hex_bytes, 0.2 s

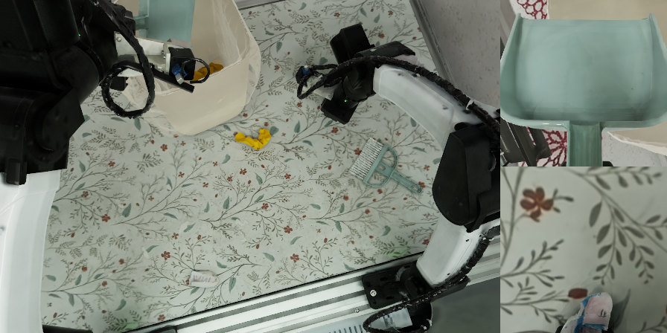R 199 727 297, -10 99 6, 51 0 86, 15. L -172 388 285, 8 58 81, -23 80 -56, 16. Camera 741, 1 98 21, 100 -1 0

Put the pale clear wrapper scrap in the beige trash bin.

7FD8167D57EF7E27FEE3C800800800800800800FFF
